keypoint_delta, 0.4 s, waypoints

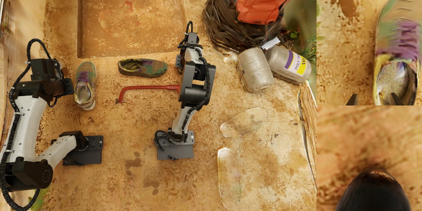R 169 829 442, 4 97 22, 99 -1 -15, 27. L -392 699 261, -16 91 38, 97 7 23, 35. Camera 853, 3 97 25, 100 -3 0

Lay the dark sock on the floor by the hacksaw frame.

R505495500505493522495494525 L500500500504500501496500499
